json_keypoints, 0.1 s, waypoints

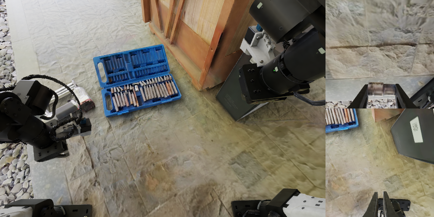R 242 -195 277, 29 -1 -96, 10 -99 4, 8. L 187 306 76, -3 -2 -100, -89 -46 3, 39. Camera 45 4 561, 50 -2 -86, -2 -100 1
{"right": {"points": [206.9, -193.2, 392.0, 240.7, -180.9, 276.7, 243.4, -208.8, 277.9]}, "left": {"points": [190.6, 307.5, 195.5, 160.9, 292.0, 76.6, 213.3, 319.1, 74.6]}}

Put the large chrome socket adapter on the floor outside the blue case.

{"right": {"points": [211.9, -158.4, 383.9, 245.3, -150.7, 268.1, 247.0, -177.7, 270.0]}, "left": {"points": [191.8, 310.1, 171.7, 169.7, 297.3, 52.0, 213.1, 318.8, 51.5]}}
